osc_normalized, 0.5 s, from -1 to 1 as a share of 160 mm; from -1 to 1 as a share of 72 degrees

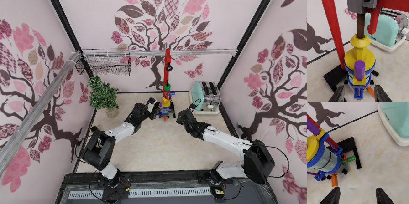R 344 -151 172, 81 -3 -58, -24 -93 -29, 50. L 402 34 205, 69 -68 -27, -71 -71 -3, 40. Camera -127 63 894, 65 -1 -76, -3 -100 -1

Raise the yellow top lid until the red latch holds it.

[-0.176, -0.377, -0.426, -0.208, -0.132, -0.273, -0.16, -0.002, -0.001, 0.009, 0.000, -0.006, 0.001, 0.07]
